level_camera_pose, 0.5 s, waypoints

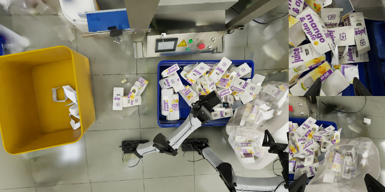R 681 648 -255, 17 64 75, 98 -20 -6, 95. L 448 875 -142, 63 77 -5, 0 -7 -100, 54. Camera 1063, 6 99 -11, 100 -6 0
R670662186517564575598480494095 L612719215563577495500493400054

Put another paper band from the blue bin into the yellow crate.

L620738215557582493504489401041
